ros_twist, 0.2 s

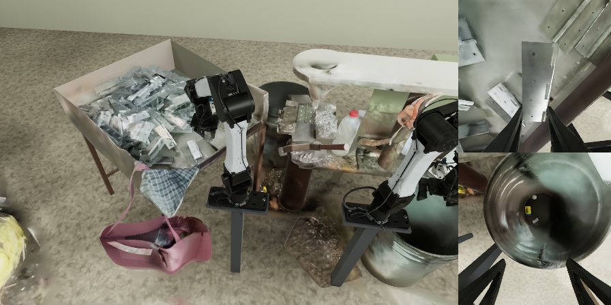R 106 -448 -3, 14 -1 -99, -11 -99 -1, 94. L 252 382 61, 13 -6 -99, -5 -100 5, 38. Camera -635 168 909, 68 10 -72, 15 -99 0

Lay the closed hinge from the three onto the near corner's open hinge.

right_twist: {linear: {x: 0.000, y: 0.000, z: 0.000}, angular: {x: 0.00, y: 0.00, z: 0.00}}
right_gripper: {position: 0.094}
left_twist: {linear: {x: -0.074, y: 0.048, z: -0.008}, angular: {x: 0.00, y: 0.04, z: 0.38}}
left_gripper: {position: 0.000}
